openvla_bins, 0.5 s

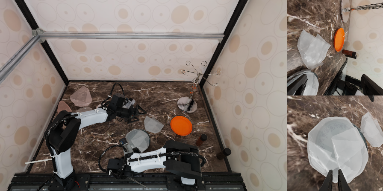R -53 315 821, 5 -11 99, 86 -50 -10, 8. L -16 128 885, 87 24 44, 49 -55 -67, 94. Camera 893, 2 -63 -78

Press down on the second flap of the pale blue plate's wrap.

121 120 127 132 139 59 19 114 144 113 126 173 183 244
